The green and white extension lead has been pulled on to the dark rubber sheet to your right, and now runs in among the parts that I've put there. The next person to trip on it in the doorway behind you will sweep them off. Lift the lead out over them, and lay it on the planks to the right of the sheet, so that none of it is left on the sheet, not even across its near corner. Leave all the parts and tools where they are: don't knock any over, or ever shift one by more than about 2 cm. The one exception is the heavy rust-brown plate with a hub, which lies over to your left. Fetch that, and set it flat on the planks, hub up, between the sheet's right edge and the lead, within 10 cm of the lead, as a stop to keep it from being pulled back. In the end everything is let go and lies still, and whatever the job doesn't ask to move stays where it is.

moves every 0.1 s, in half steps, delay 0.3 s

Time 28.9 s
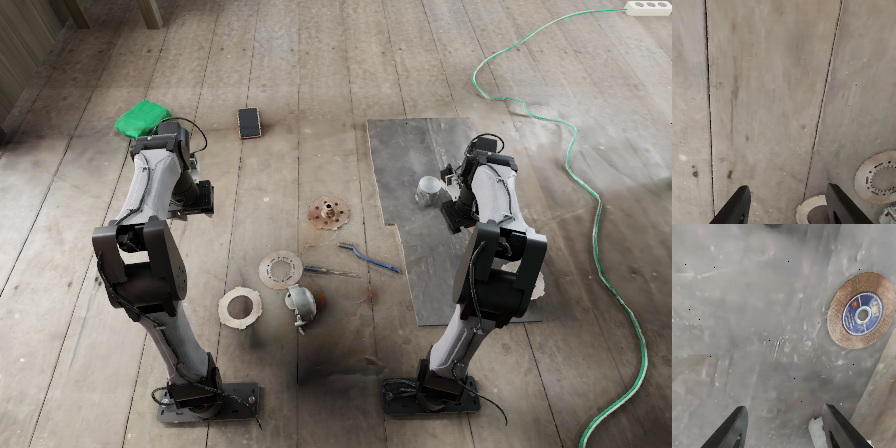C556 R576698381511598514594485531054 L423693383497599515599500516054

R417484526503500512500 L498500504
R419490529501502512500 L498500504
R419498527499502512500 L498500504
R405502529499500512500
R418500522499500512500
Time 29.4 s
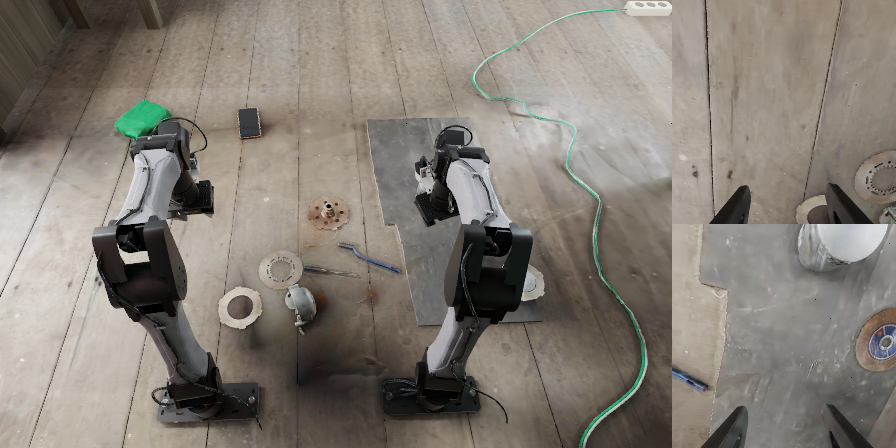C556 R563696386508598518594487533054 L423693383497599515599500516054

R418500522499502512500
R417500524499502512500
R405504529499500512500
R418504522499500512500
R418508520499500512500
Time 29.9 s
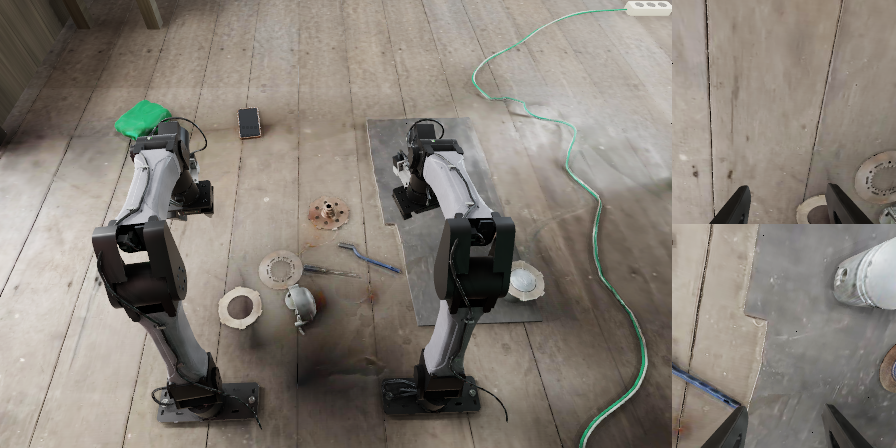C556 R549697391505598519593489534054 L422693383497599515599500516054

R418510522499500512500
R405510531501498512500
R415510524499498512500
R415514524499500512500
R415516528501500512500
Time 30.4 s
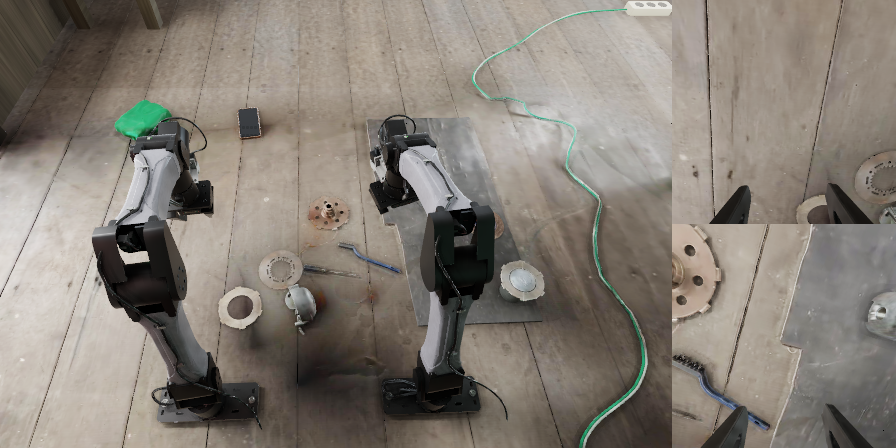C556 R534699396501598520592491537054 L422693383497599515599500516054

R405518533501500514500
R418516522501498512500
R415518524501498512500
R419516527503500512500
R417516532503500512500
